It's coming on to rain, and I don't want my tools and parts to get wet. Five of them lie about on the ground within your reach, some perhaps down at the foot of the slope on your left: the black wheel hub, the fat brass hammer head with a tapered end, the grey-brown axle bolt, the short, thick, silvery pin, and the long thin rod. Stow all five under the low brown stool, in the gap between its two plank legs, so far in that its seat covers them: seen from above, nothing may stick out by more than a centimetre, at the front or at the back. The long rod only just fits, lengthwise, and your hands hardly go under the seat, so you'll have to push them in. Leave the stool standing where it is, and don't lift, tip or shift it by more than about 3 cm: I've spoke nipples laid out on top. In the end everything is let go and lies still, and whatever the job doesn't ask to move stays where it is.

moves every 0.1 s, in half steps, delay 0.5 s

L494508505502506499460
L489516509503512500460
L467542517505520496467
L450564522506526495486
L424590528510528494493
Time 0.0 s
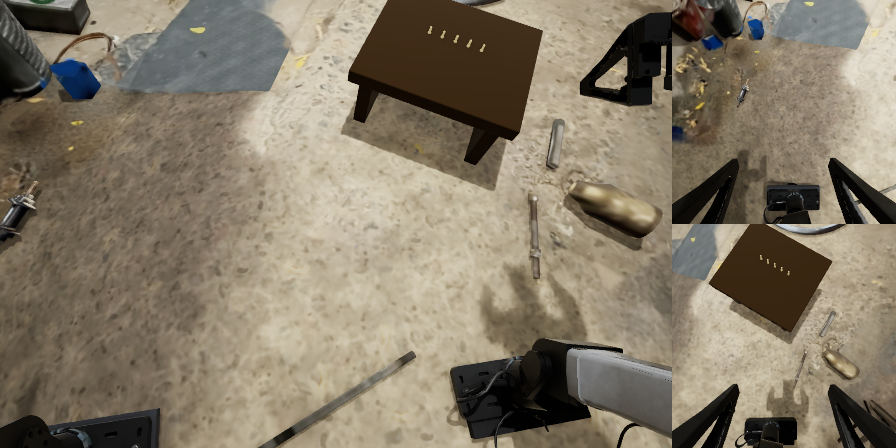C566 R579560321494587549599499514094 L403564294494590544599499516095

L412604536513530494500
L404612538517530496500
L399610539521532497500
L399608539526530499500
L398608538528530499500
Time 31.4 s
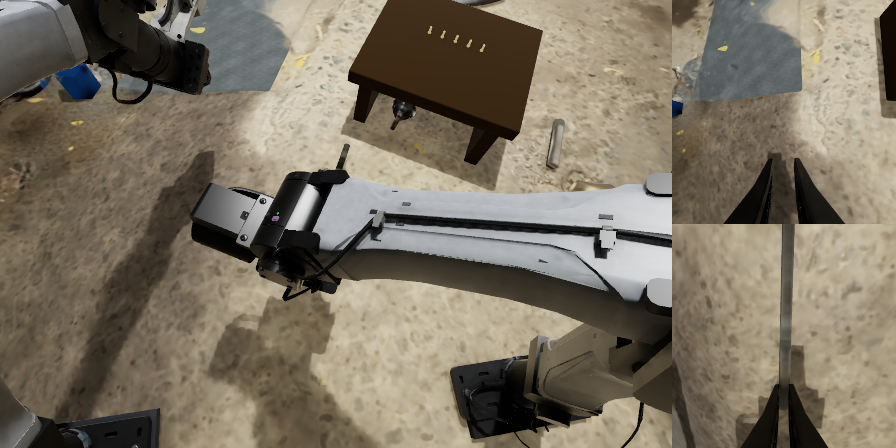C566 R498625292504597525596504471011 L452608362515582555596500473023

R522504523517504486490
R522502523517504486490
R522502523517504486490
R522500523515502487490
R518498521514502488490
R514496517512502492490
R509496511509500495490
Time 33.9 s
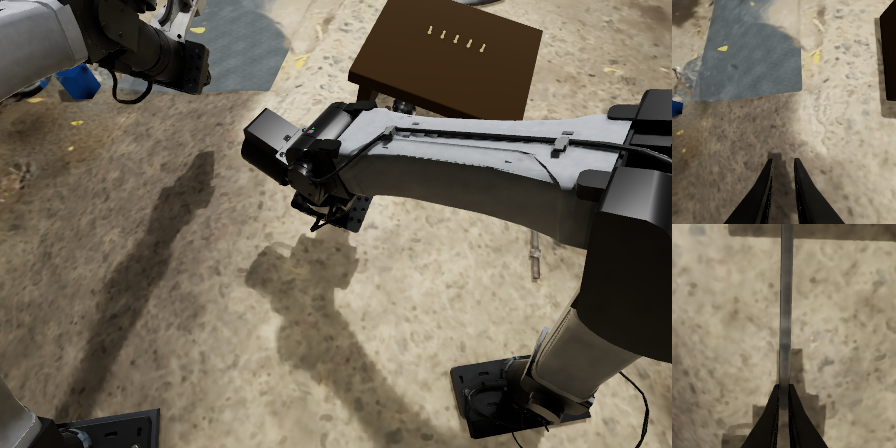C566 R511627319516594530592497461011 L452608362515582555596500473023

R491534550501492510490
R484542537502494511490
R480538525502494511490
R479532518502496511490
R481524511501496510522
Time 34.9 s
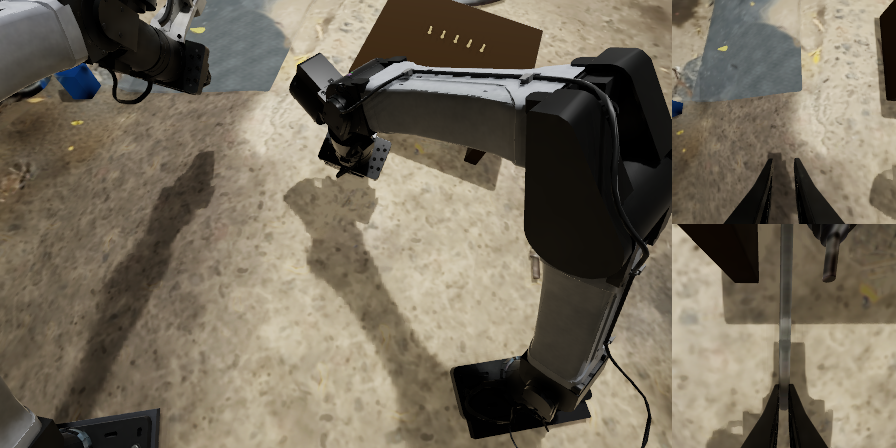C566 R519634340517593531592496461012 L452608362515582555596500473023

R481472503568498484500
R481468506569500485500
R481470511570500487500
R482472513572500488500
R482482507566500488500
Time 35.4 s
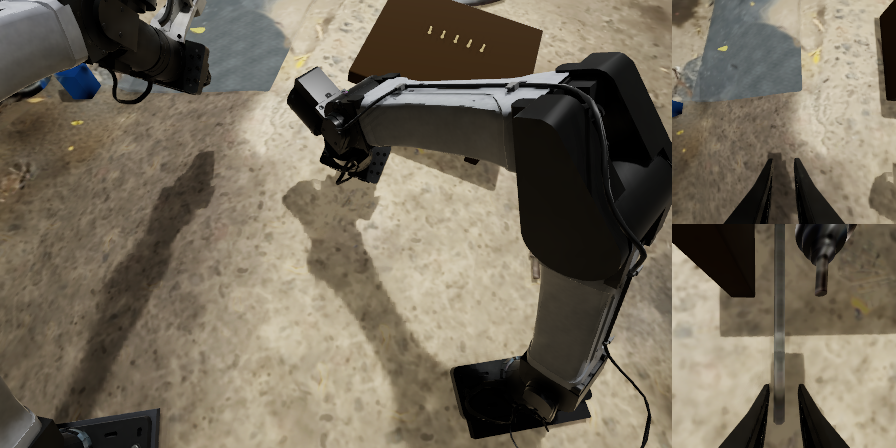C566 R521635342525587543591494460031 L452608362515582555596500473023

R481494503559500489500
R480510501543498495500
R485520497527496498500
R487514500515496503500
R487508503507496505500
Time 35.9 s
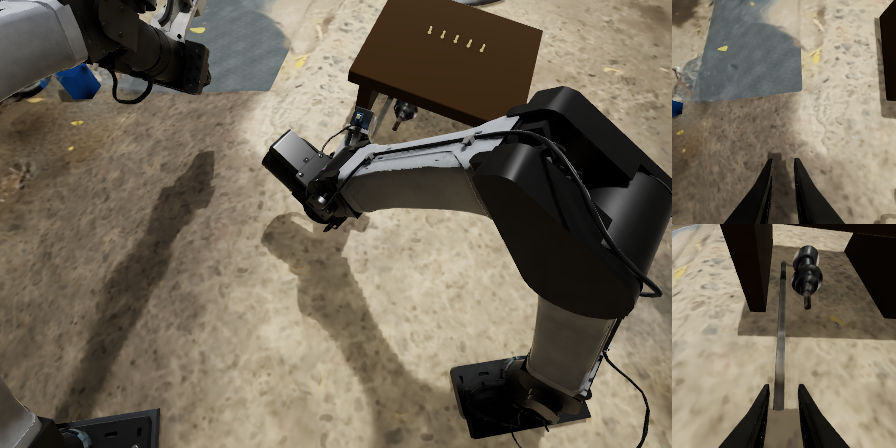C566 R520632340535555576592495461031 L452608362515582555596500473023

R489510502503496503500
R490514498
R492516497
R492518497496496501500
R493518495496496501500
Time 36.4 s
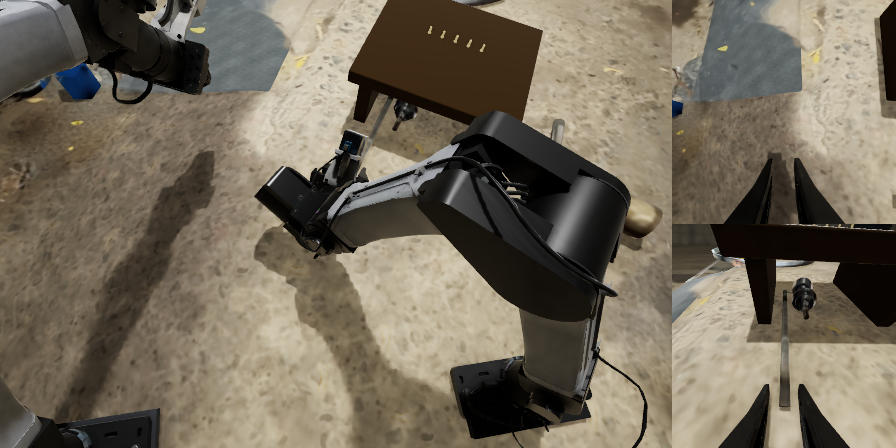C566 R518633339537538585592498461031 L452608362515582555596500473023

R496514495
R497510497
R496508498
R497506500
R497504500
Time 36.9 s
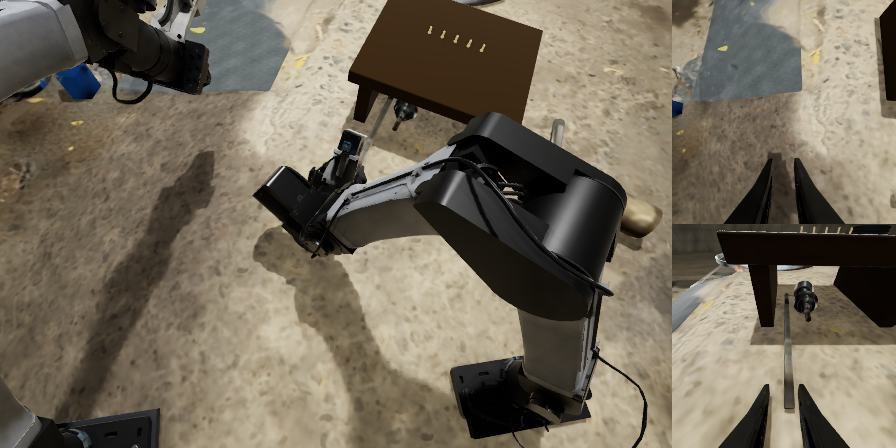C566 R517633340537536586592500461031 L452608362515582555596500473023

hold
hold
hold
hold
R503500495
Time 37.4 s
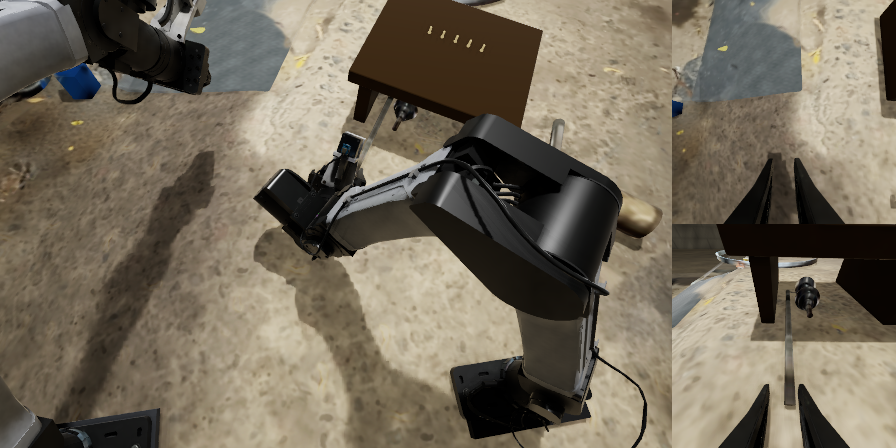C566 R517634339535538586592500462031 L452608362515582555596500473023

R505500490
R505500488
R504498489
R505498490500500500468
R505498493500500500468
R505498493498500501487
R505498493498500501490
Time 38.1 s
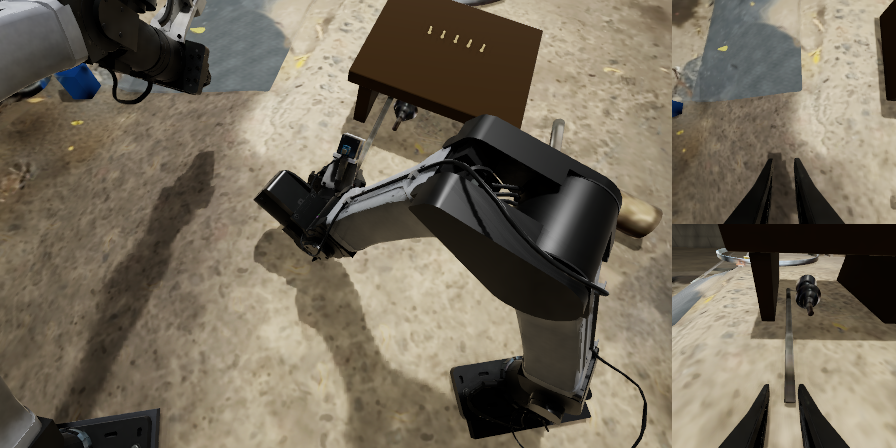C566 R517635339535538586593499462031 L452608362515582555596500473023

R506498495498500501490
R503498495497500500490
R505496506497498497490
R506494516496496495490
R511494538496496495490
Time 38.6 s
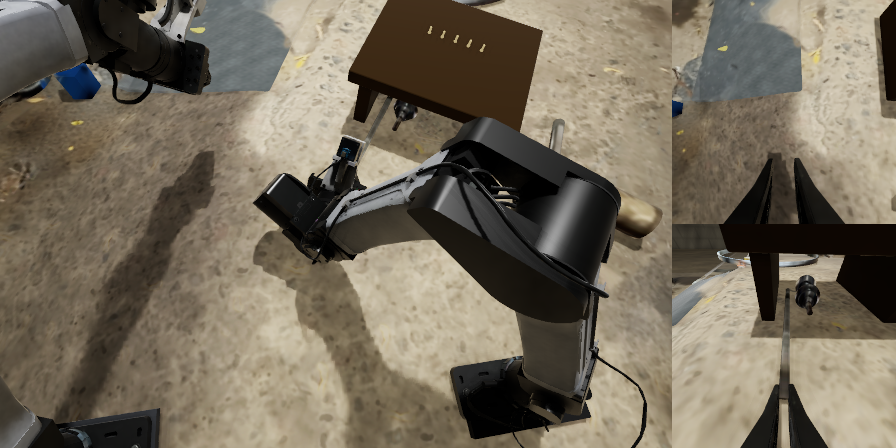C566 R517635338535537586593500462011 L452608362515582555596500473023

R511492556496496495490
R519494574
R519494581
R516494583503496503490
R512496585504496505490
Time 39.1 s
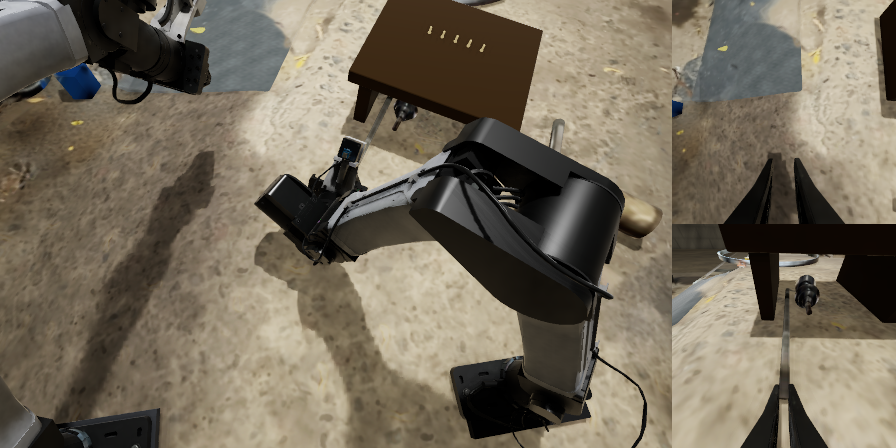C566 R517634338534538586593498464011 L452608362515582555596500473023

R509496584507496505490
R511498583507498505490
R511498575507498505490
R512498566507500505490
R509498553505500503490
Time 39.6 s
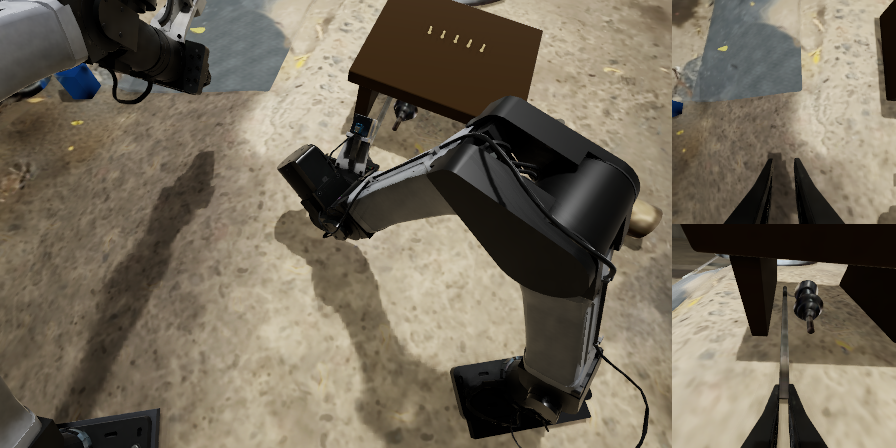C566 R523634349535540585593495463011 L452608362515582555596500473023

R505498543505502503490
R503498531507502502490
R500498524507502502490
R500498521507502502490
R500498521507502502490
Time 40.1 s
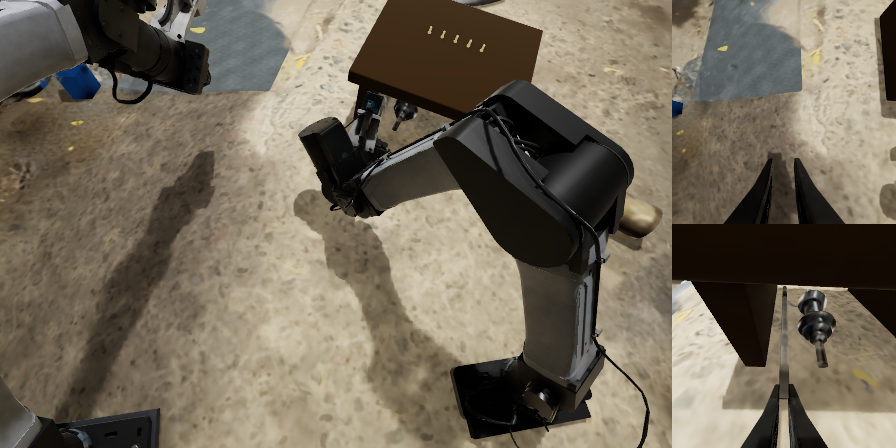C566 R527634360534540585593498463011 L452608362515582555596500473023

R500498521505502503490
R501498520505502503490
R502498517
R502498511
R500498506
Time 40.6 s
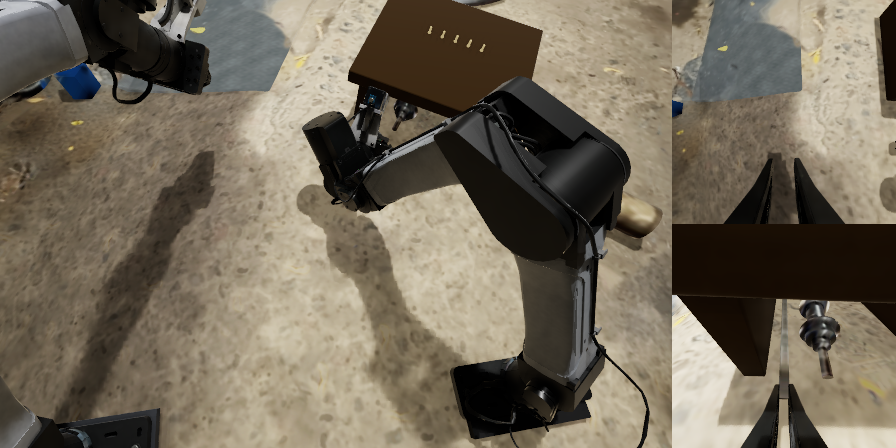C566 R527634362534540585593498463011 L452608362515582555596500473023

hold
hold
hold
R500498500502500499514
R500498500502500499508
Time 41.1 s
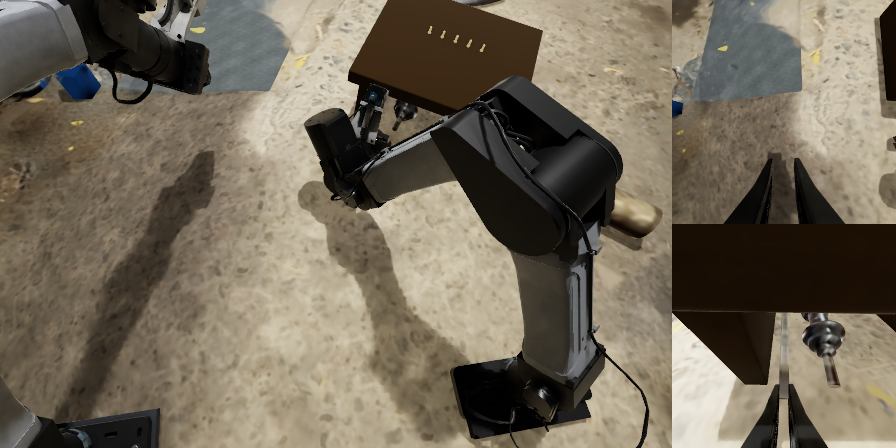C566 R527635365534538586593500463011 L452608362515582555596500473023

R495500485497502505506
R491500468492504509500
R491492428476498512500
R494484389461492513500
R525468354447484512525
R557452343439480512526
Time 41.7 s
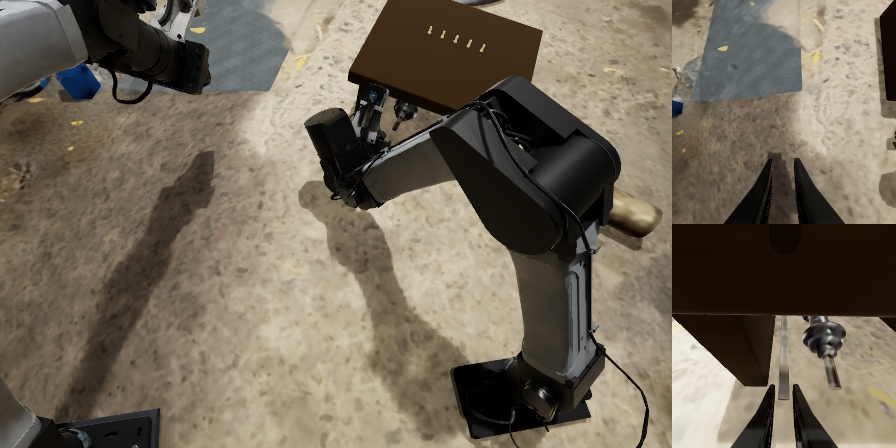C566 R527635365534538586593500463019 L452608362515582555596500473023

R594448343437480512515
R611454347435480511500
R622468347437476509500
R624480343437472507500
R623486339440468507500
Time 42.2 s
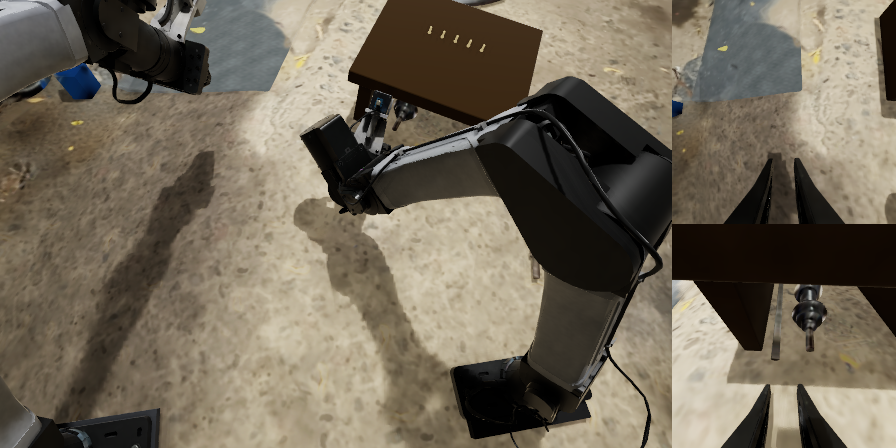C566 R528631351529554579594499467036 L452608362515582555596500473023

R618486340444464509500
R616492340448464507500
R613496340453464506500
R598508347459468504500
R586518358463470503500
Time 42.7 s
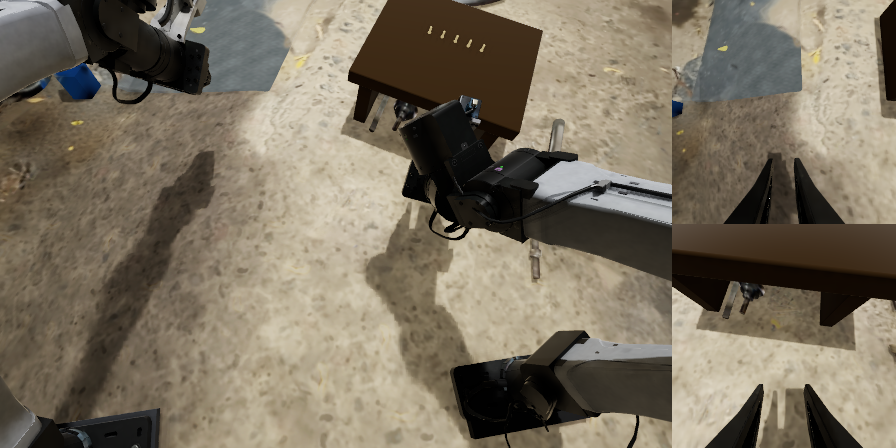C566 R551617326515578561597500476043 L452608362515582555596500473023

R569532375467476502500
R561538393473482502500
R540562426480488504500
R524576458487496506500
R498570486495492507500
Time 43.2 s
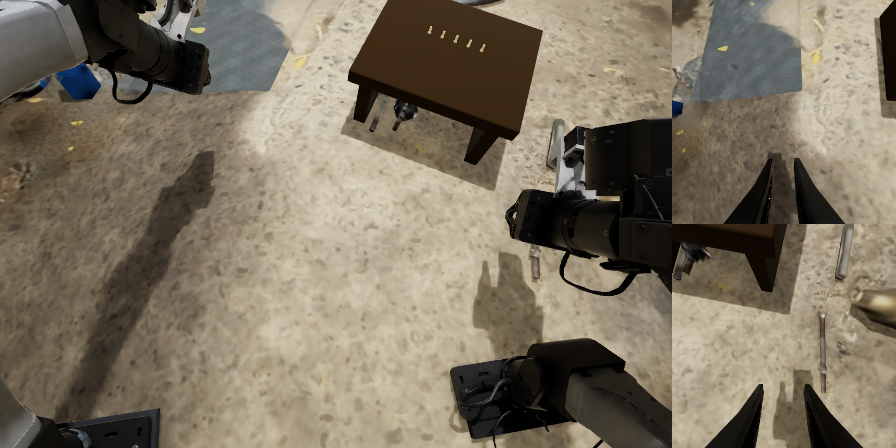C566 R583609301509589545598500480043 L452608362515582555596500473023

R490550503500492506500
R489524512505494503500
R491510511508496503500
R490506506507496505500
R487506503504496505500
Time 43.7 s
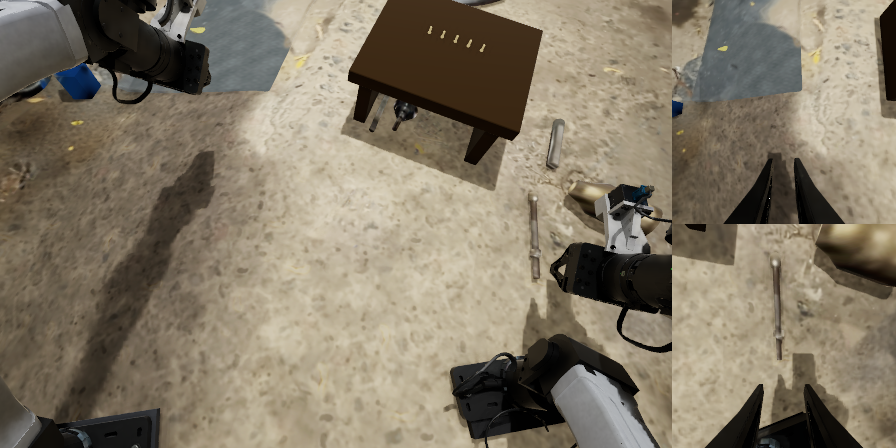C566 R595619287510594531597497476043 L452608362515582555596500473023

R484506500504496505500
R485506497504496505500
R487504498504498505500
R492502499
R494502500
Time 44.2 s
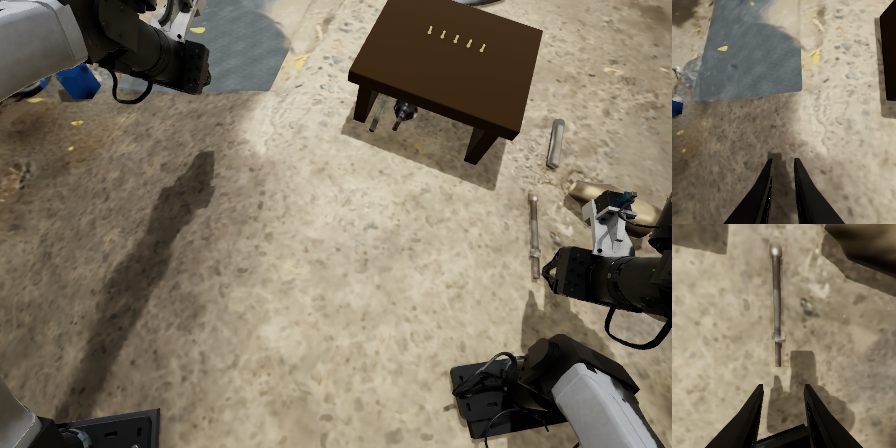C566 R596623288510594531597497477043 L452608362515582555596500473023

R496502498
hold
hold
hold
hold
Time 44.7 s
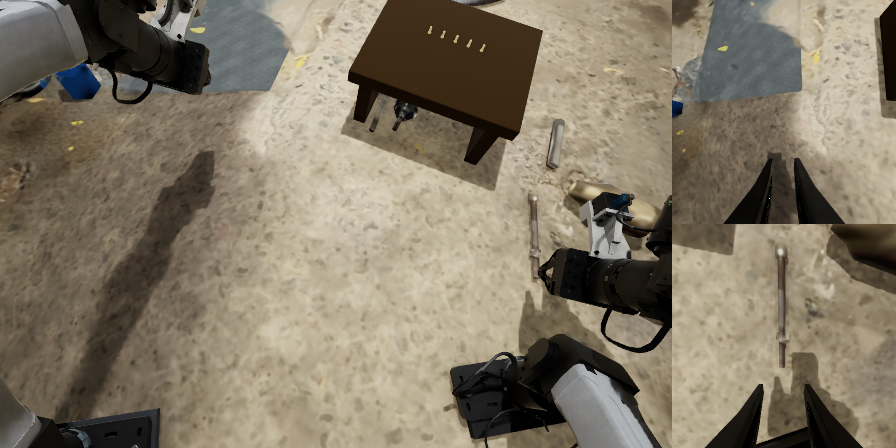C566 R595623288508594533598499478043 L452608362515582555596500473023

R504510507
R507518518502500499500
R510532531
R512538542
R514540541506502498500
R516538537509502495500
R516526528508504493500
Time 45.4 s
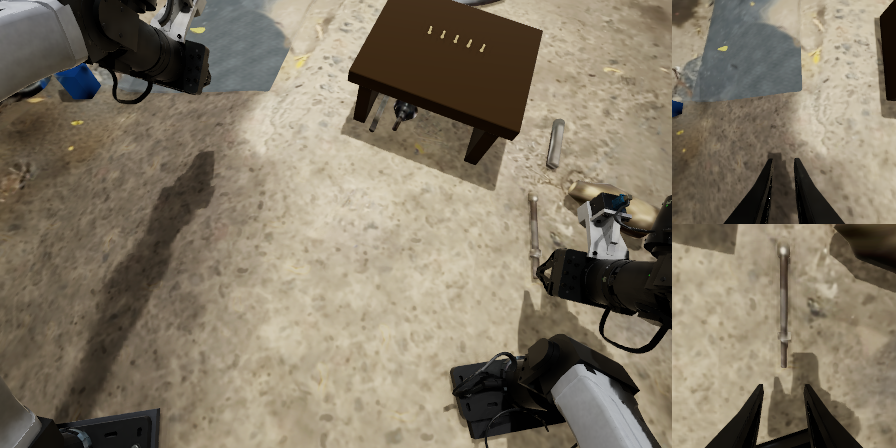C566 R594624288507594533598500479043 L452608362515582555596500473023

R514516522508502493500
R514504519506504495460
R512500514506504495460
R511500509502504496477
R508500506503502497491
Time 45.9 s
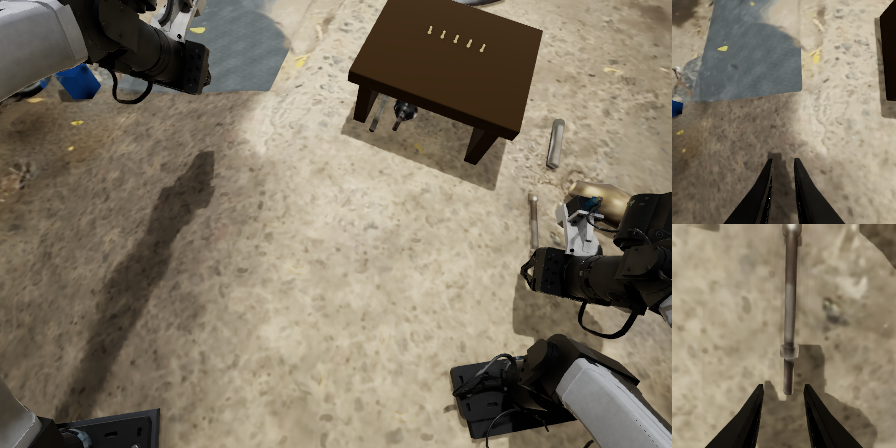C566 R594634291504595530598502481043 L452608362515582555596500473023

R508500506502502496491
R508498506503502497491
R505488503500504497491
R500476500499506498491
R494446502499506498491
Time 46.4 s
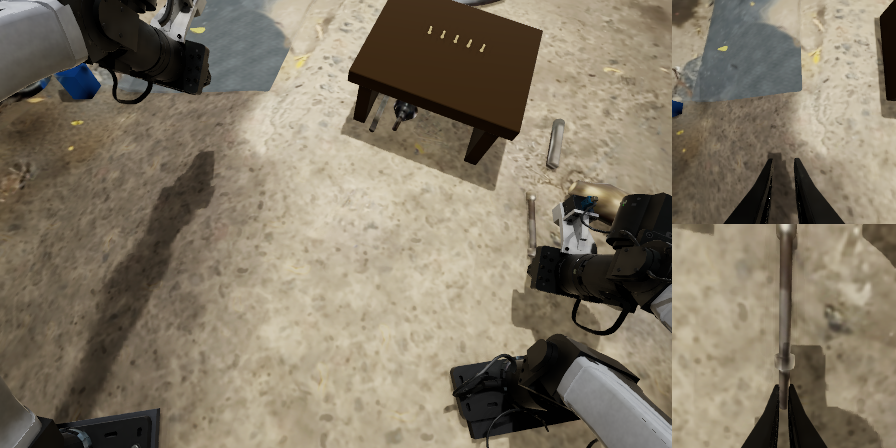C566 R595635293505595532598501481010 L452608362515582555596500473023

R490418506
R493412514503502497491
R495426512503500497491
R496460498
R498478494
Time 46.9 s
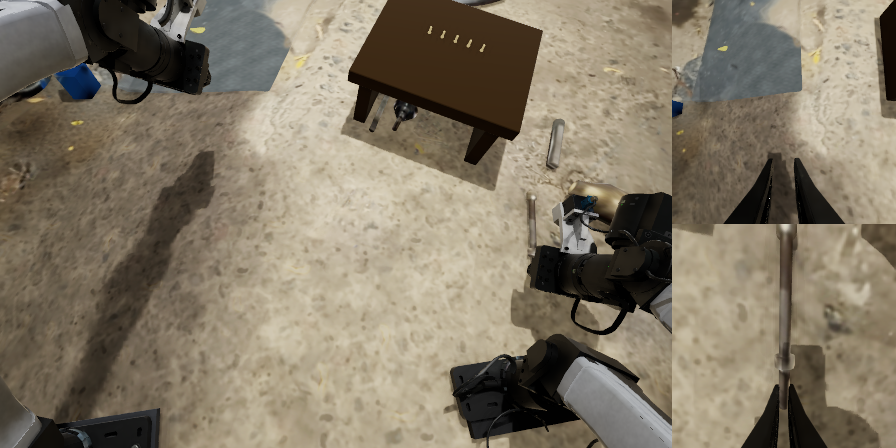C566 R594634292506595530598501480010 L452608362515582555596500473023

R502482496
R505480503
R507478508
R506478510506502498491
R506480510506502498491
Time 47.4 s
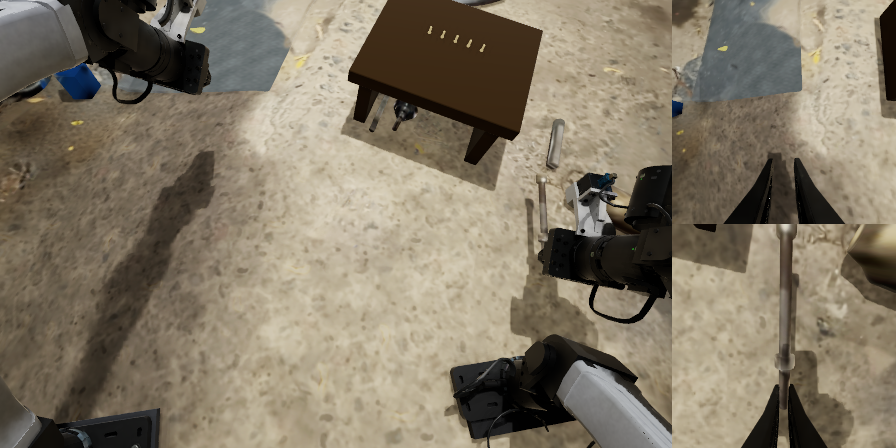C566 R592624295506595532598500481010 L452608362515582555596500473023

R505488506
R501496502
hold
hold
hold
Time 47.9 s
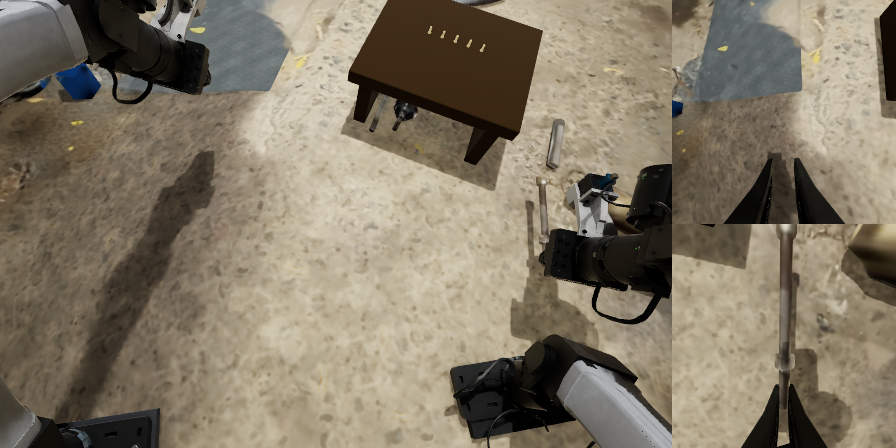C566 R593622295506595532598500481010 L452608362515582555596500473023

hold
R491500502501512502491
R483500502500524503491
R450500509500528506491
R425502511500532506491
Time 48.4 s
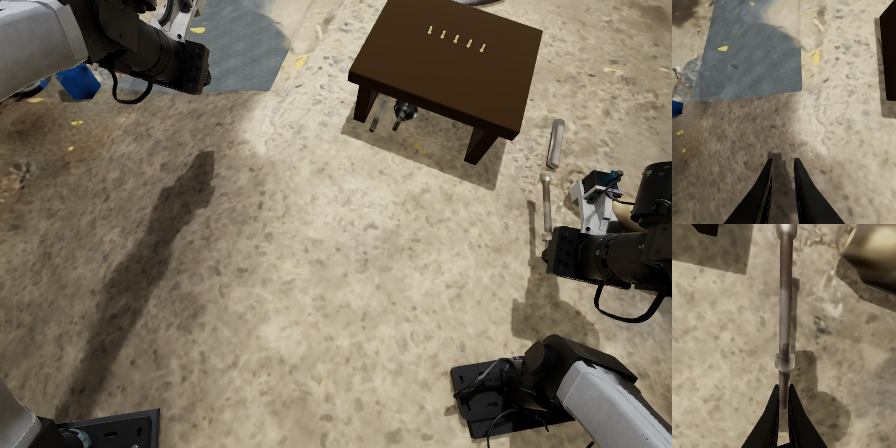C566 R593622295507594532598500480010 L452608362515582555596500473023

R405502516501530504491
R401502517504534505491
R395502519505538503491
R388504523508540501491
R384506534511534498491
R385510541513528497491
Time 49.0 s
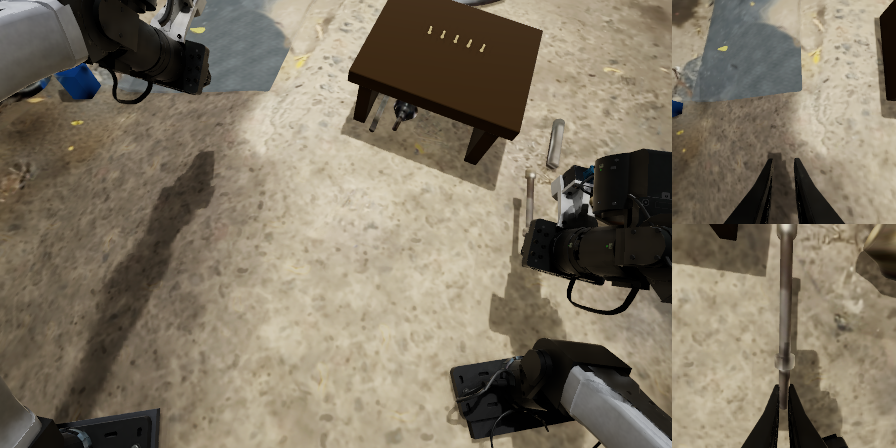C566 R582621297506594532597502476010 L452608362515582555596500473023

R419518554509518495491
R450526564505506493491
R498522581503502492491
R530512593505500490491
R550504589505498490491
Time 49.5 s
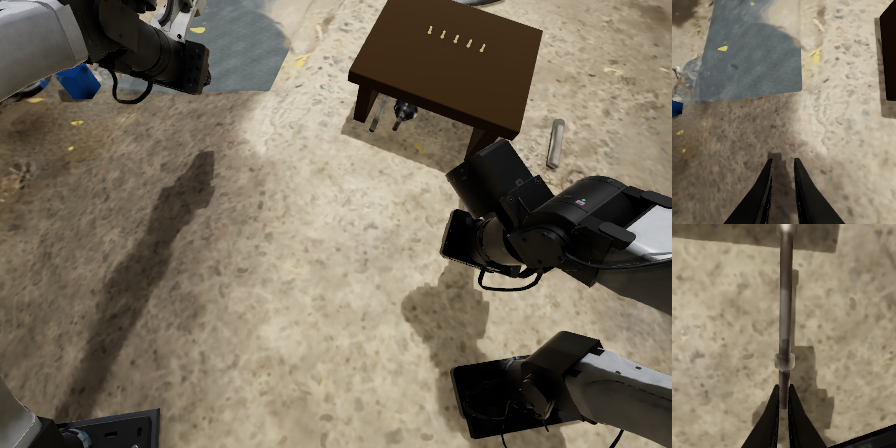C566 R555624299507595529595502470010 L452608362515582555596500473023

R555504576503494492491
R553516555502492493491
R551528541500494494491
R535540528499494496491
R521552519499494496491
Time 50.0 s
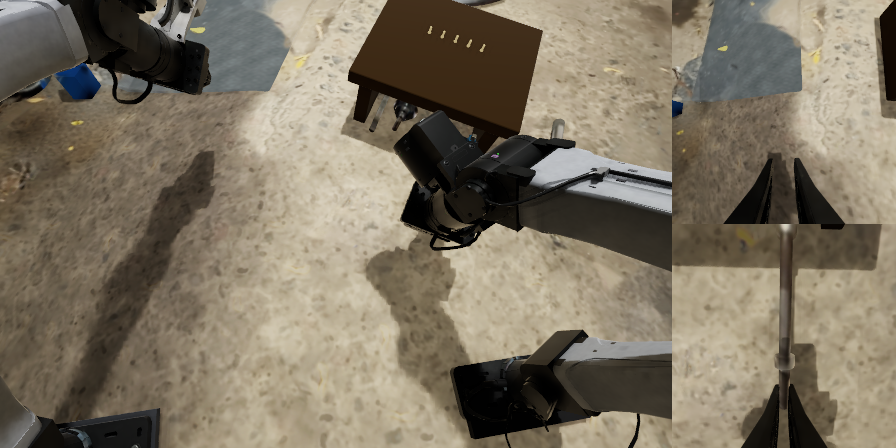C566 R548627313510595530593502463010 L452608362515582555596500473023

R512554505496494495491
R510552497495496494491
R510536494496496495525
R509526492496496495525
R519514494510500487519
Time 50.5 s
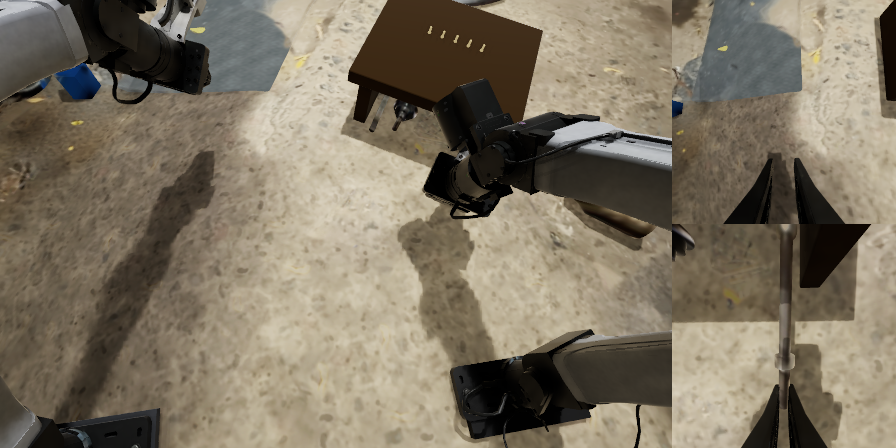C566 R558629325511594533592503460010 L452608362515582555596500473023

R527508495520506477500
R528504489538506470500
R522492489552506468500
R516490491559506470500
R516488500560506472500
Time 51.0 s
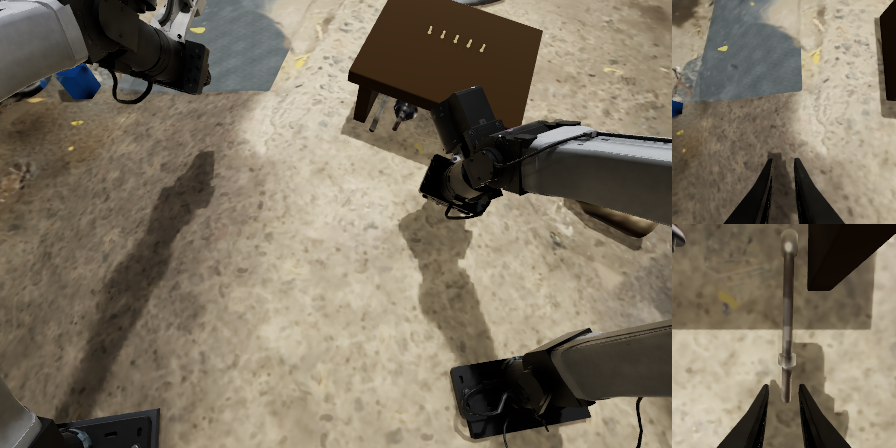C566 R557633327511593534592504461033 L452608362515582555596500473023

R514488504557508475500
R514488504556508476500
R515490503551508480500
R517496498546508479500
R517498496541508480500
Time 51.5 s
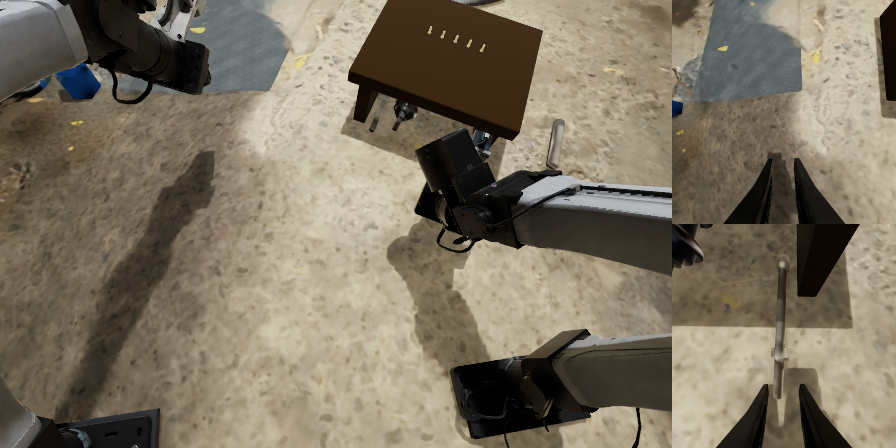C566 R558633324523578558593499463033 L452608362515582555596500473023

R515496495540506482500
R515496495535504483500
R515494493533504483500
R513496491525504486500
R512500490519502489500
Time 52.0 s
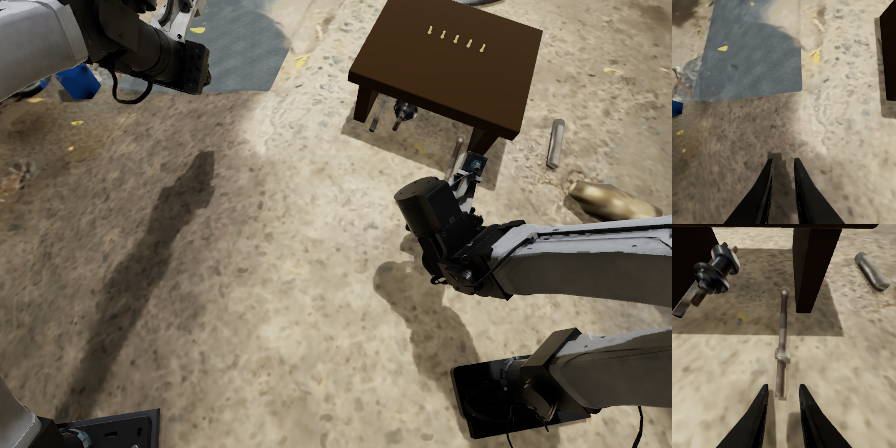C566 R557633324530556577593501463033 L452608362515582555596500473023

R516500488513504491500
R518502487508504491500
R518500487504502489500
R519504486500502487500
R523510483497502487500
